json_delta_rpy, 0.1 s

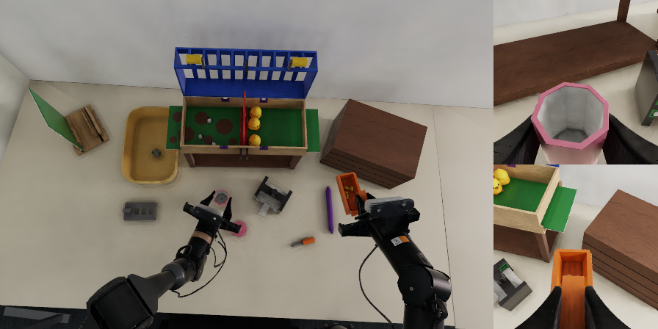R 334 -278 297, 74 19 -64, 25 -97 0, 16. L 358 46 74, 86 -28 -43, -33 -94 -4, 43. Camera 195 -3 1002, 28 -2 -96, 5 -100 3

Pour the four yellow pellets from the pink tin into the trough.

{"right": {"grip": 0.00}, "left": {"position": {"x": -0.6, "y": 0.6, "z": -0.9}, "rotation": {"roll": -0.3, "pitch": 0.2, "yaw": 0.0}, "grip": 0.00}}
